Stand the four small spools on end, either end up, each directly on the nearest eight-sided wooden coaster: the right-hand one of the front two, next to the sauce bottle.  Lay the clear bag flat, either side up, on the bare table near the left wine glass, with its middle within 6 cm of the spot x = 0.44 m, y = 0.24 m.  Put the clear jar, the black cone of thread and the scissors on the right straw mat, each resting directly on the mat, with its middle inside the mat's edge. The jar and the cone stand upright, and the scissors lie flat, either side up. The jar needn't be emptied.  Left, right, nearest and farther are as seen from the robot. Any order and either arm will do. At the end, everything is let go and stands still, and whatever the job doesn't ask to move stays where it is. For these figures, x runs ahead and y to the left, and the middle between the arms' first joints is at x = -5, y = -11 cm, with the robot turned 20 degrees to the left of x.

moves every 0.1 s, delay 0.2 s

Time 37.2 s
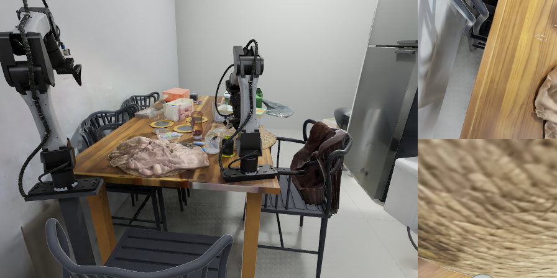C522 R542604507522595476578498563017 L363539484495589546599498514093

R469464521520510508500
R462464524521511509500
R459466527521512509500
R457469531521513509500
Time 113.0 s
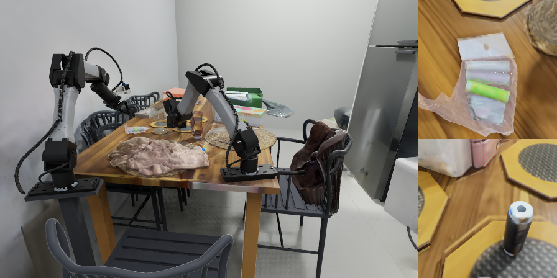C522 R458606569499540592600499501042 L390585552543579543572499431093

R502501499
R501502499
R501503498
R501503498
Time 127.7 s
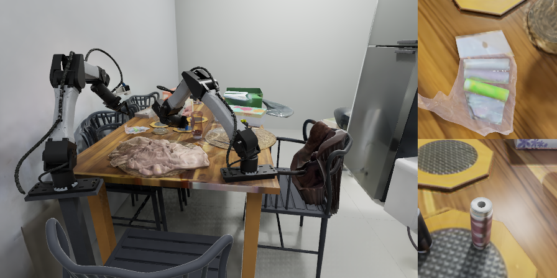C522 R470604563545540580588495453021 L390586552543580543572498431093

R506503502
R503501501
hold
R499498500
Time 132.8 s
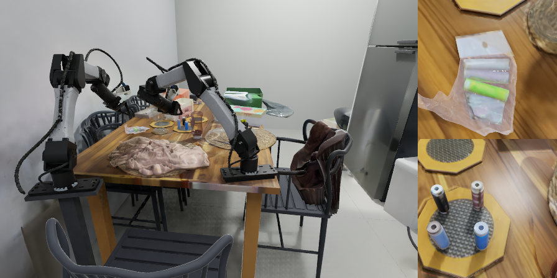C522 R461584545543554572587498450043 L390586552543580543572498431093

done
